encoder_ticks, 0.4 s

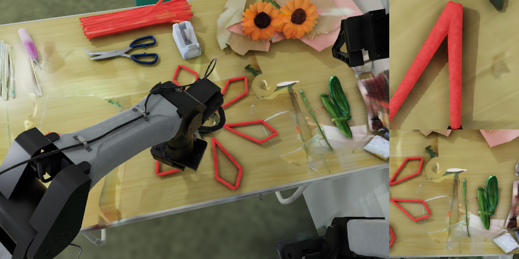R joints -13 78 99 -83 -5 -11, 280 -358 308, 47 -2 -88, 0 -100 1, 92. L joints -54 132 104 -62 1 -19, 258 -48 16, -2 -2 -100, -57 -82 2, 2. Camera -4 1 703, 44 -13 -89, -23 -97 3
1904,2933,3169,1100,1988,1917,92,1436,3546,3234,1340,2063,1831,2

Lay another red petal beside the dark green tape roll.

1904,2933,3169,1100,1988,1917,92,1438,3536,3234,1340,2062,1833,28
